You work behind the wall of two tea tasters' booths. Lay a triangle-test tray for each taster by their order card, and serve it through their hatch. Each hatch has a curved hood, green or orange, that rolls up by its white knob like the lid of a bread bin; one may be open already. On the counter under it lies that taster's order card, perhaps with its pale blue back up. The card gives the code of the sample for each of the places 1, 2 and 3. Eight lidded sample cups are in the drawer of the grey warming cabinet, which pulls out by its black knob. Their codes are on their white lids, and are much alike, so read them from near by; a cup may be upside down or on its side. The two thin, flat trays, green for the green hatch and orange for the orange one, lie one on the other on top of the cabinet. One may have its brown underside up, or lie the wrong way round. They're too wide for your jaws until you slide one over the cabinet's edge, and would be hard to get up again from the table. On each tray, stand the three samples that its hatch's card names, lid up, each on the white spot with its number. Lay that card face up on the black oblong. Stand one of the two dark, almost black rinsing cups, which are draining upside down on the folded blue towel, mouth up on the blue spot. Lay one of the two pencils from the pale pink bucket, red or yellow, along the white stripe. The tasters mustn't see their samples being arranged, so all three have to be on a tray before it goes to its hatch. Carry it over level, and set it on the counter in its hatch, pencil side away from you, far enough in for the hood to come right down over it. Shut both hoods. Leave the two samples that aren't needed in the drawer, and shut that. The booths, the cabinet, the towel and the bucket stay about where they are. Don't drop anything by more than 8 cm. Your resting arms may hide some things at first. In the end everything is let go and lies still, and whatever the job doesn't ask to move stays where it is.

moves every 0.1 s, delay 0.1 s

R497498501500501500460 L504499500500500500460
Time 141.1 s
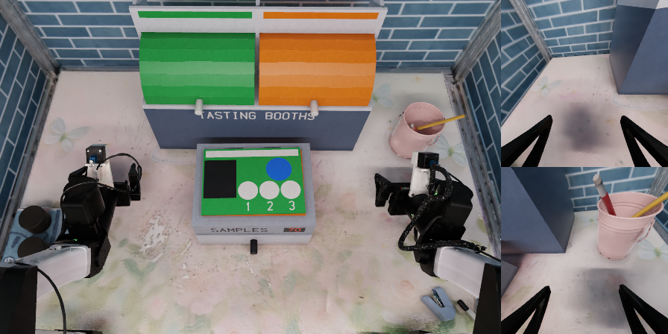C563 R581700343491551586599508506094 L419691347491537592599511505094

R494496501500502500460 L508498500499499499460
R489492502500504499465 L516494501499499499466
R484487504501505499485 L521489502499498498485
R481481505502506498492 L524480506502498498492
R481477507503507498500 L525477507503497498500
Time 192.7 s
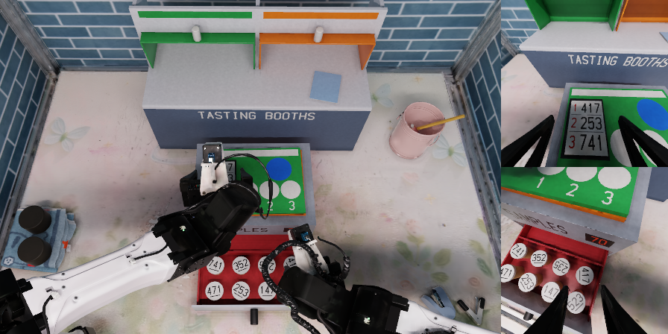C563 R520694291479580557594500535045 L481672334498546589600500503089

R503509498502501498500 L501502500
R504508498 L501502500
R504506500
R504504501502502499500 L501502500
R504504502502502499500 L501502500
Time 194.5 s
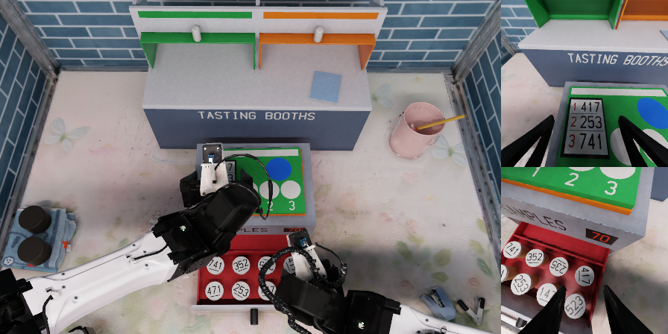C563 R520697291480578559594497535052 L482673334498547588600499502089

R492510507499493501500
R491507506499493501500
R491506505499493502500
R492506504499494502500
R495507502499495501500
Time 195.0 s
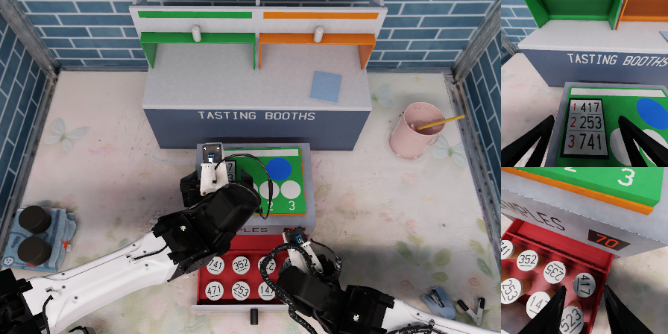C563 R520701294478578558592497539052 L482673334498547588600499502089

R497506501498497500500
R498504500498497500500
R498502500
R498501500
R498501500
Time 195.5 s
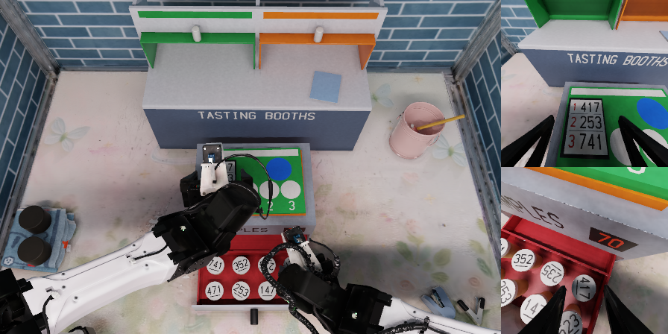C563 R520703294478579558591496541052 L482673334498547588600499502089

R498500499
R498500499
R498500499
hold
hold
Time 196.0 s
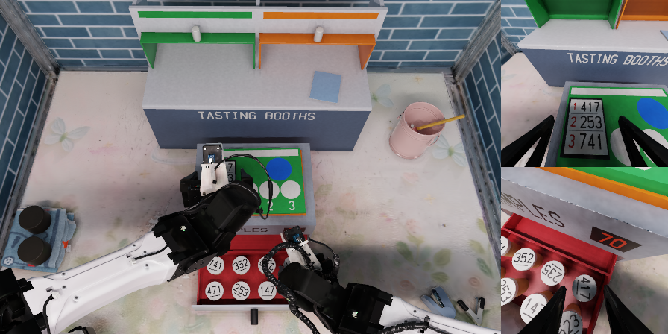C563 R519703294477579556591497542052 L482673334498547588600499502089

hold
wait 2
R499500501
R498500501501501501500
R498503502
R497506502501501501500
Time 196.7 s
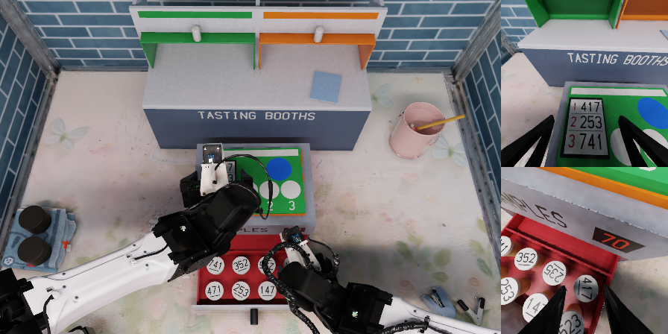C563 R519703294475579556590498543052 L482673334498547588600499502089

R499509501
R500511501
R500509501
R501508500
R503508499500501499500
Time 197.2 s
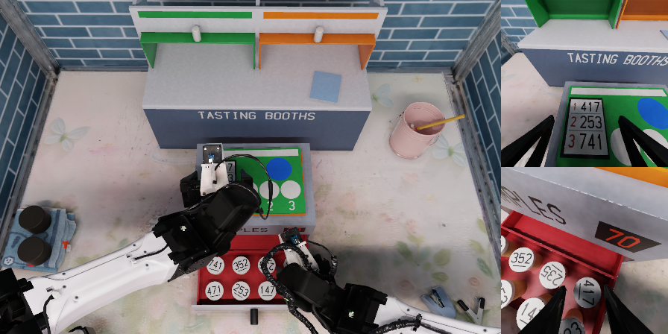C563 R518706294475579556590498543052 L482673334498547588600499502089

R503506499
R502505500
R502503500
R502503500
R502503500
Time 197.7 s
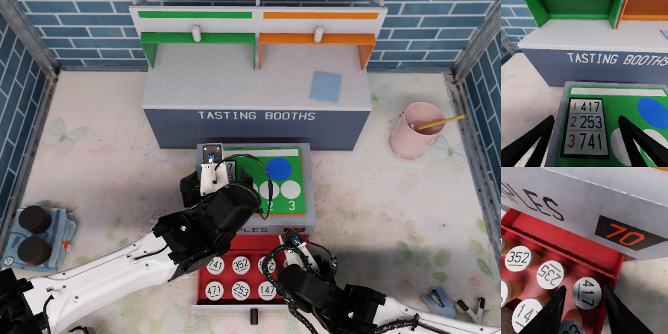C563 R518707294475579556590498543052 L482673334498547588600499502089

R502503500
R502503500
R502502500
hold
hold
hold
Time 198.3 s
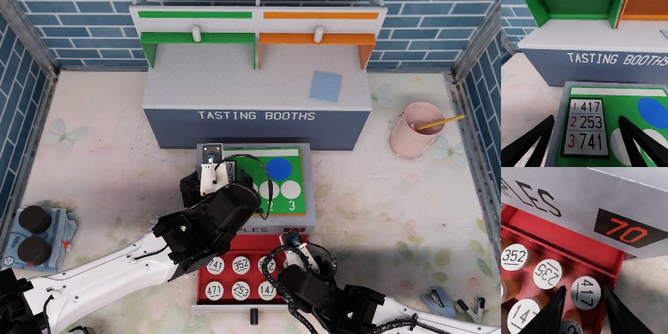C563 R519708294476579556591497542052 L482673334498547588600499502089

hold
R500499500500500500495
R500500500500500500495
R500500500500500500490
R500500500500500500490
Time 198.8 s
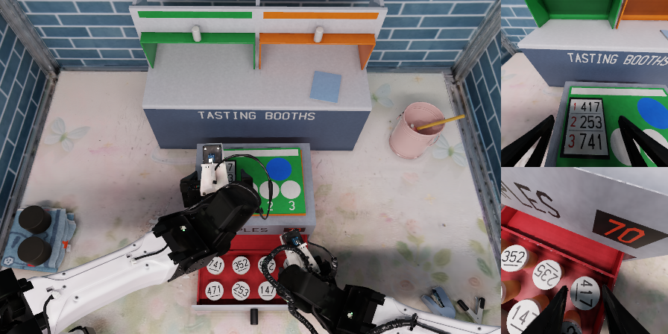C563 R519708294476579556591497542047 L482673334498547588600499502089

R500500500500500500490
R500500500500499500490
R500500500500499500490
R499500499500499500490
R499500499500499500495
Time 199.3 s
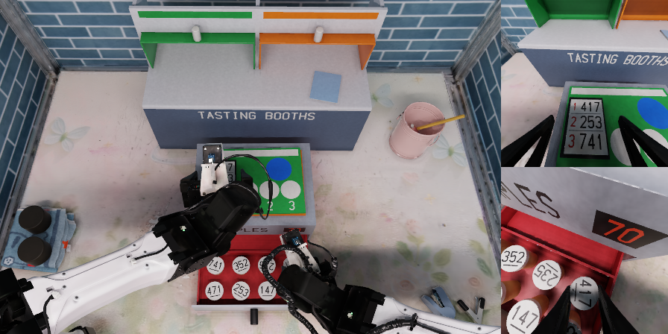C563 R519708294476579557591497542036 L482673334498547588600499502089

R500500499500499500495
R500500500500500500495 L497501500498503502500
R500500500500500500505 L493501500495506503500
R502496498499500498500 L482501501491510505500
R505492497499500497500 L473497500488514506500
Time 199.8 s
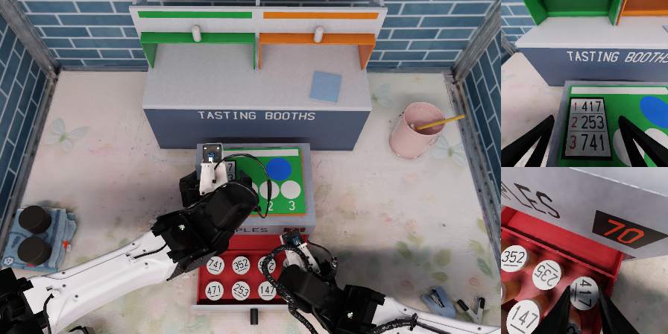C563 R519708294476579557591497542036 L480674334499550587600501500089

R505478498498500496500 L465491499486516506500
R503464499498500495500 L464489497485518506500
R493454503499501498500 L470491496487517506500
R489455505 L478493494488516505500
R489462505499501498500 L485490495491515503500
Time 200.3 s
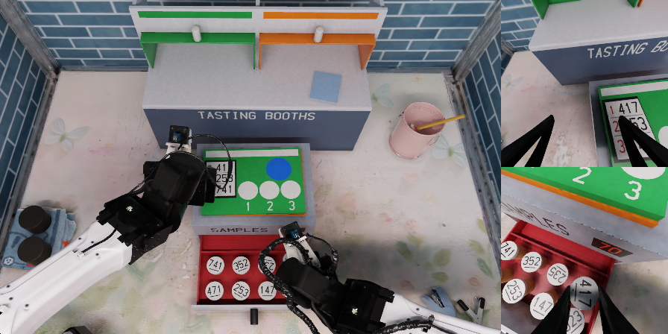C563 R518699295477580556591496542036 L465673338504561579599506491089

R489466504499501498500 L485485497493513502500
R490469504499502497500 L490482499497510500500
R491470504498502496500 L497481499499507499500
R489468506499502496500 L503484499501506498500
R488466508499503496500 L503484500502504498500
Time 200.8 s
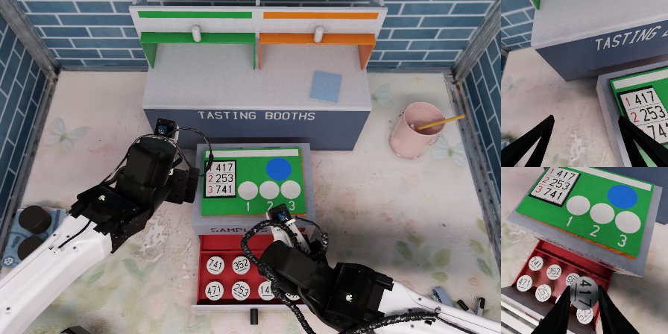C563 R511684298477580556591497541036 L458673338509569572597509479089

R486467512499502497500 L501484501502502498500
R485469514499502497500 L501484501503502498500
R484472520500502498500 L501483501503502498500
R484475526500502499500 L501483501503502498500
R489482521 L501483501503501498500
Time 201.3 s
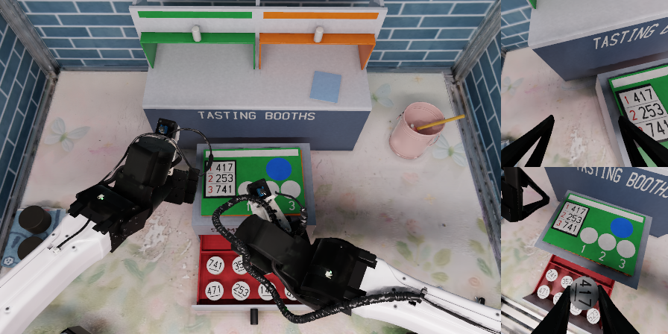C563 R503671304479579557592497540036 L458673338510570571597509478089

R489486525500500500500 L501483501503501498500
R488490526 L502485501503501498500
R488491525 L501491501
R488494524500499501500 L500498500
R489496520
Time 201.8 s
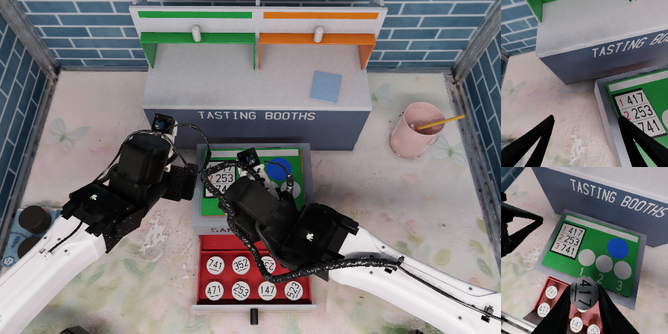C563 R499668315481579558593496537036 L459668338512568573597508477089

R490495521
R489494520
R489492517501499503500
R490492513501499503500
R491493511501499503500
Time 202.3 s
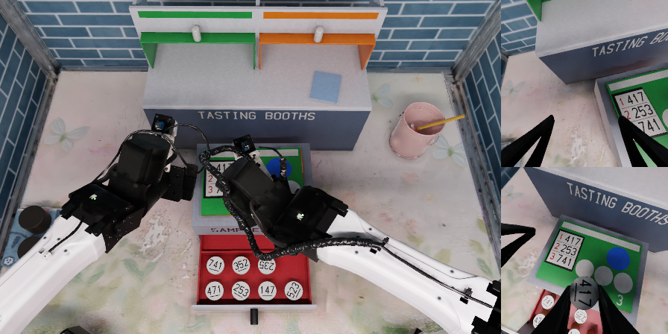C563 R498670322482580557593495537036 L459668338512568572597508477089

R492494511
R492494512
R492494513501500503500
R492493512
R492492509
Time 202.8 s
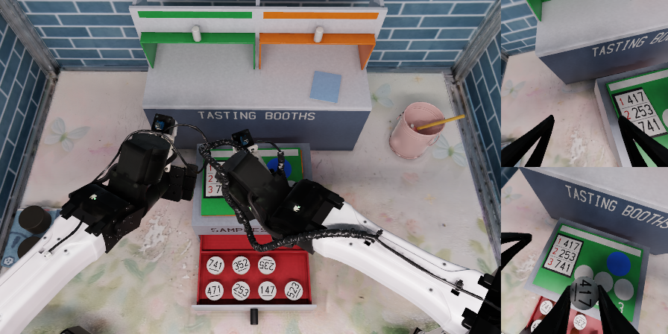C563 R498671325482580557593495536036 L459668338512568572597508477089

R492492506
R493492505
R493492505
R493492504
R493492504
R495494504
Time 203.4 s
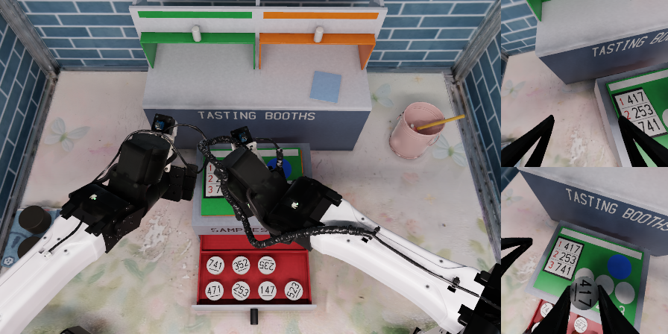C563 R497670326481579558593496536036 L459668338512568572597508477089

R498497502
hold
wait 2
R499502501
R498504502501500501500
R498511503
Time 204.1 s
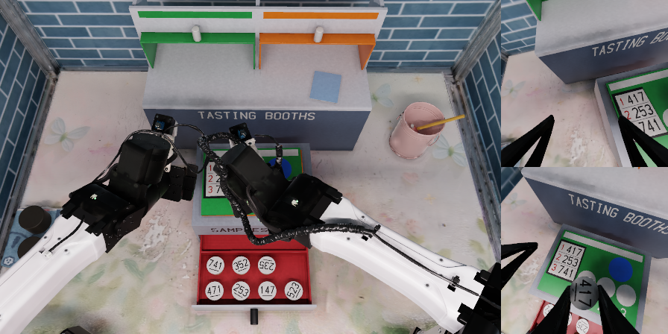C563 R496669327480579558593497537036 L459668338512568572597508477089

R499516502
R501520500
R502520499
R502517499
R503517499
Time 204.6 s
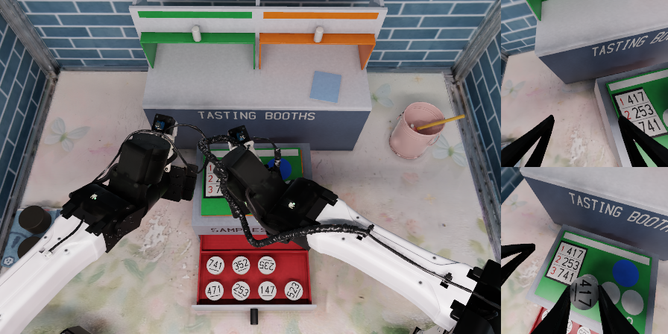C563 R495672328478578559593498537036 L459668338512568572597508477089

R504517498
R503515498
R504514497
R505514496498500498500
R506514496498500497500
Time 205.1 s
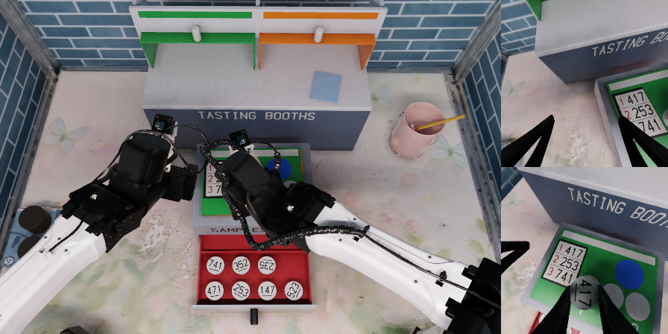C563 R495675328478577559593498537036 L459668338512568572597508477089

R505511496498500497500
R505510497498501498500
R505510497498501498500
R505510497498501498500
R505509497
R505509497
R504506498
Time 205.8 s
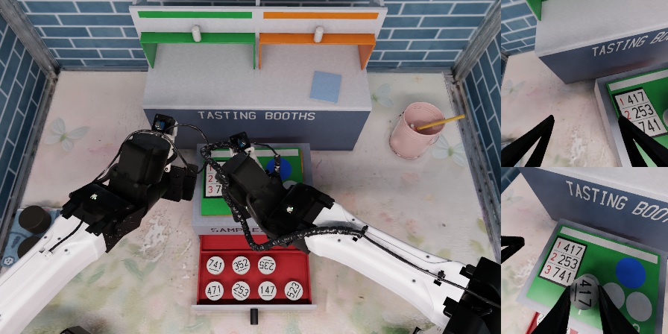C563 R495677328479578559593498537036 L459668338512568572597508477089

R502503499
hold
hold
hold
R501500499500500499531 L500500500501500500495
R501500499500500499531 L500500500501500500495
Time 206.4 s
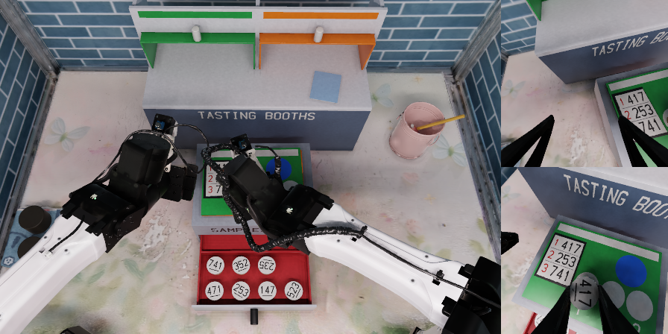C563 R496678327479579558593497537042 L459668338512568572597508477088

R501500499500500499519 L500500500500500500490
L499501499500500500490
L499501499500500500490
L499501499500500500490
L499501499500500500490
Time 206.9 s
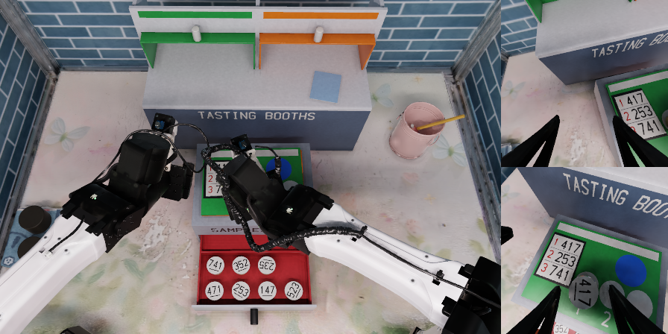C563 R496678327480579558593497537066 L459668338512567573597507477072

L499501499499500500490
L499501499500500500490
L500500499500500500491
L500500499500500500495
hold
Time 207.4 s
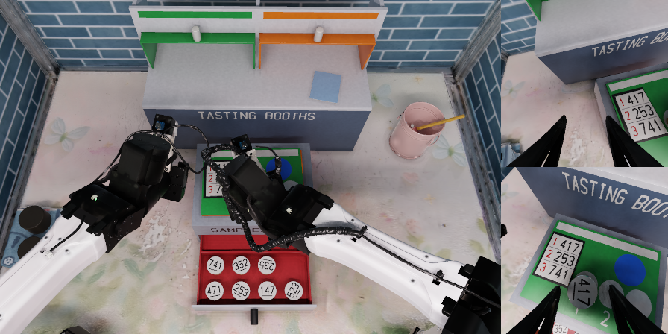C563 R496678327480579558593497536066 L459669338512568573597508477054

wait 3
R500498500 L501499494499500500500
R500497500 L503499489
R503490498499500499500 L507499478497500500500
R505484497498500497500 L510500468495500501500
R505479499499499499500 L513502461494500501500
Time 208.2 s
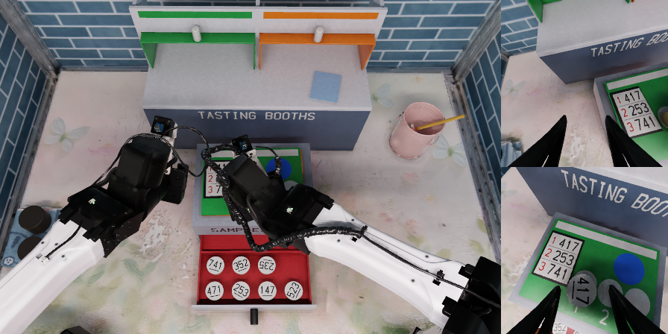C563 R497678327481580557593496536066 L460667335513567573597507477054

R506479501500498501500 L511503458493499501500
R515485502499496501500 L510506458494499501500
R522484503499495502500 L510509459494499500500
R528480502499493503500 L511515460495499500500
R530481499499492503500 L511518463496499499500
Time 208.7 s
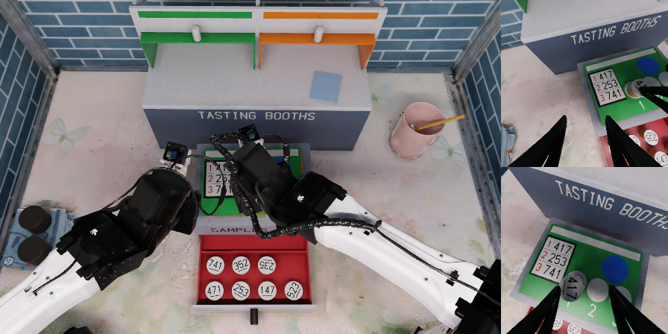C563 R502673329482581556593496536066 L467666320517569570596504472054

R533485497498491502500 L512523464496500499500
R534489496497491502500 L512525465496500499500
R535491496497492502500 L511529467497501499500
R535490495497492502500 L511531469497501499500
R522492493498492502500 L506522481
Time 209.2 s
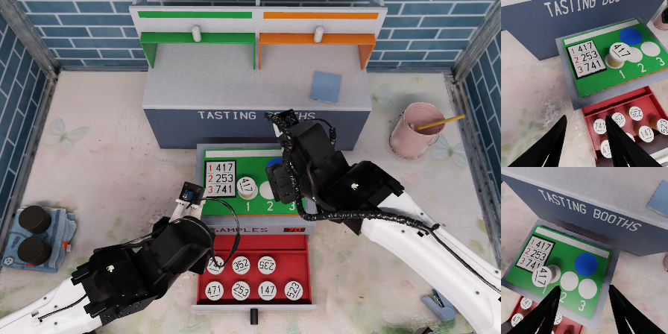C563 R517667332478581555592498539066 L473676305522573565594501467054

R520493493498492502500 L507519484499499498500
R519494493498492502500 L508518485500499498500
R521495494498493502500 L508522482499500499500
R515495494499494502500 L505516488
R505496492500494502500 L505513492
